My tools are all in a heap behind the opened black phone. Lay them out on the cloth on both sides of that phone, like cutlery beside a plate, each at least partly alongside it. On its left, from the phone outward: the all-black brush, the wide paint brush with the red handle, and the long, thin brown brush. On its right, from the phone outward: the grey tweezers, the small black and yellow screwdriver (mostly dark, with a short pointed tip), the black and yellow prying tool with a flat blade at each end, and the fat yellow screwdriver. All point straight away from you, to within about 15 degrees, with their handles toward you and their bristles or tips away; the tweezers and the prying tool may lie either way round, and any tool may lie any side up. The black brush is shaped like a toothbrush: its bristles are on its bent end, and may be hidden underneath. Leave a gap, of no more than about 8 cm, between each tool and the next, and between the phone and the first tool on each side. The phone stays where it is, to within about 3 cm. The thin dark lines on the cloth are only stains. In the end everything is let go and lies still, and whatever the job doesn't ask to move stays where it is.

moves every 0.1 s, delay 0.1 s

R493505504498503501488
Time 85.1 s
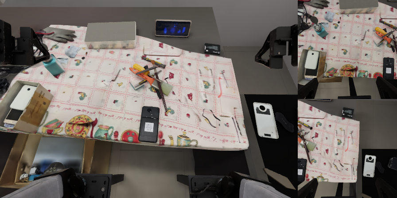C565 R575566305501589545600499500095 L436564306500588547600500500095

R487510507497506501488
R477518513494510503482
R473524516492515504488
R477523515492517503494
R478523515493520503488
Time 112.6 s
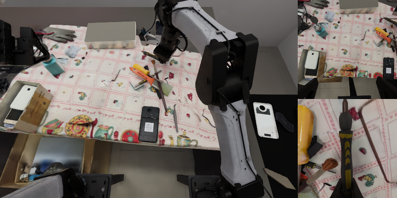C565 R517630352490599502552504585015 L436564306500588547600500500095

R512477463503518500490
R510481469507520500490
R509486473508521500490
R510489473507520499490
R511488473507521499490
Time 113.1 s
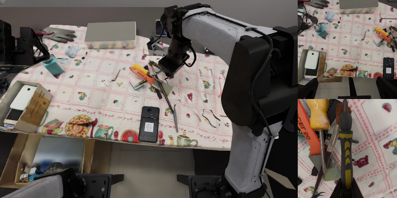C565 R523629333491600500570507571015 L436564306500588547600500500095

R512488472508522499490
R512488472508521499490
R513489470507521499490
R514490470507522499490
R514492471506521499490
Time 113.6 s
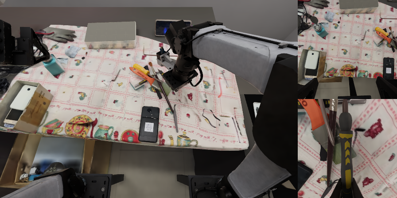C565 R527628319492600503585505552015 L436564306500588547600500500095

R514493469506521498490
R515494468506522498490
R514495469505520498490
R516495468505521498490
R516496466505522498490
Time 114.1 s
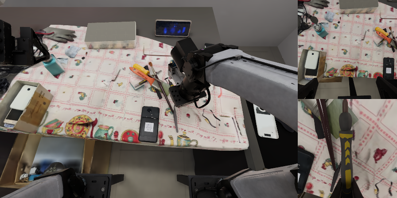C565 R532628304493600505595505531015 L436564306500588547600500500095

R516497467505521498490
R516500467504521498490
R517502469504521498490
R516504471503519497490
R513509481504514497490
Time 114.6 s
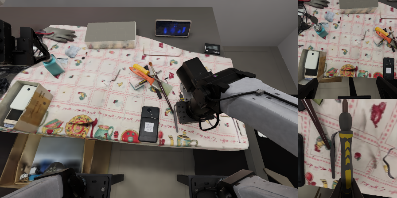C565 R537630288495600506600505509015 L436564306500588547600500500095

R510512491504510497490
R509514496504507497490
R507512499505505497490
R506509502505504497490
R505508502505503497490
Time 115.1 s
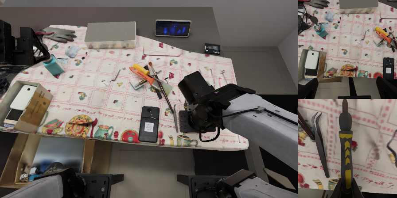C565 R538635284496600506600504501015 L436564306500588547600500500095

R506507503505503497490
R506509502504502497490
R506510502504502496490
R506509502503501496490
R506506502503501496490
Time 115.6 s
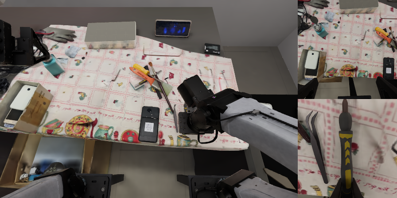C565 R538638285495600507600505499015 L436564306500588547600500500095

R506503502503501497490
R507502501503501496490
R507502500503501496490
R508502500503501496490
R506501500502501497490
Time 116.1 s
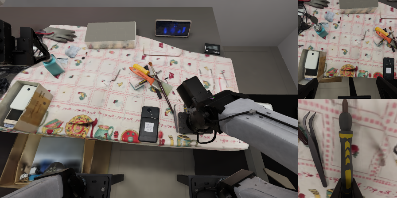C565 R539639285497600508600503499015 L436564306500588547600500500095

R504499502502501498519
R502498502502500499519
R501498501502500500516
hold
hold
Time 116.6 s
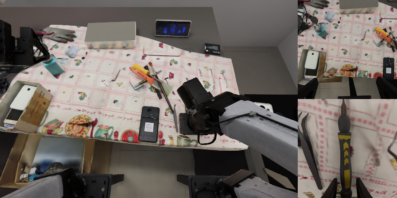C565 R540638285499599511600501499032 L436564306500588547600500500095

hold
hold
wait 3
R499490500 L504504503499504500489
R499479500 L507507506498508500489
R499464501 L511512510497513501483
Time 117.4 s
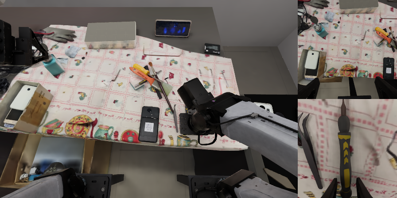C565 R540637285499599511600501499032 L436565306501588547600500499085

R500453503 L515517513496517501489
R502450501 L518518515496519501494
R504466496497500499500 L513513511498515500500
R514472496497500498500 L513512511499514500489
R523473500498500498500 L514512511499515500489
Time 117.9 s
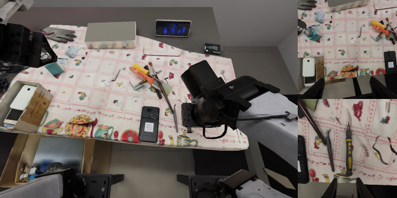C565 R539622287497599514600503499032 L440570310506590542598501482069

R529465507500500499500 L517515513498518500494
R522467509 L515514512497515500500
R524472510502496500505 L515515512497516500489
R528478510502496499505 L516515511498517501489
R534477514504496500500 L518516513498519501494
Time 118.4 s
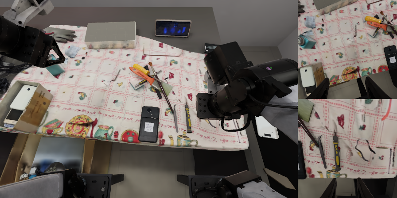C565 R551612292499599516600501495037 L444574314512592537594502465054

R524479512504496501500 L515513510498515500500
R523478514505495501500 L515514510498515500488
R525478516505494501500 L515514510498516500488
R532476519506495501500 L518515512498519501494
R523481516505495501500 L515513510498515500500
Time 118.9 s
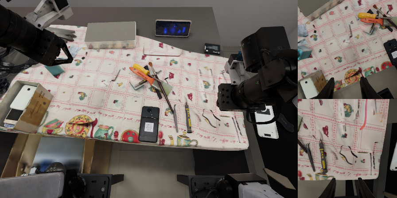C565 R564605297501597523600500494037 L449580318516593532585503448043

R521483516504494502505 L515512510498515500500
R523483518503494502505 L515510511499516501500
R531479522505496502500 L518511513499519501500
R523483518504496502500 L515508511500515500500
R521483517505495502500 L515507511500515500500
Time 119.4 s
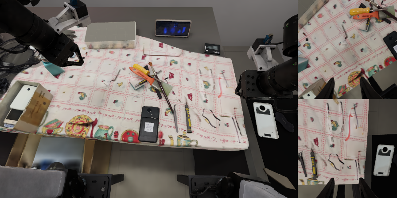C565 R576599303502596528600499495041 L453586322518595525575503433043

R524482518505495503500 L516507511500516501500
R531479522506496503500 L519510513499519501500
R523483518505496502500 L515509510499515501500
R521484517505495502500 L514510510499516501500
R523483518505495503500 L515510511500517501500
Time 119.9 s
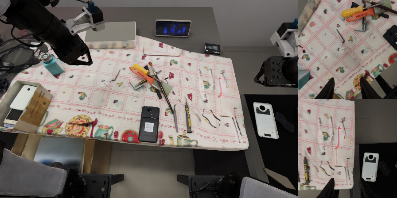C565 R586593309501594533600500497041 L457590325519596520562504422043

R530480520506496503500 L517511513500519502500
R526482519506496502500 L521516515499522503500
R518486515505495503500 L522519517499525504500
R508491510503495503500 L523521519500528505500
R503495507502496503500 L522523518500529505500
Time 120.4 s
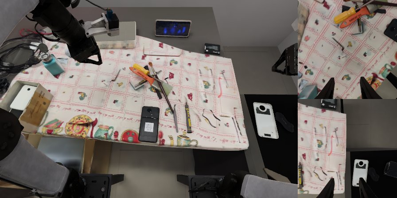C565 R597587314501592538600500498041 L465597331520597514539505408043

R499497504502497503500 L521523518500529506500
R499498504502498503500 L521522518501530506500
R499498504502498503500 L521522518501530506500
R500498504502499503500 L520523517501530506500
R500498503 L520523517501530506500
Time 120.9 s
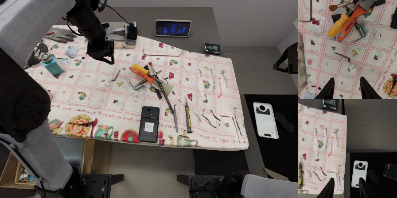C565 R596587315499592539600501500041 L473606339518598509504508400043

R501498503 L520524516501530507500
R500498502 L521525516501530507500
L521525516502530506500
L519525514501529506500
L517523512501527505500
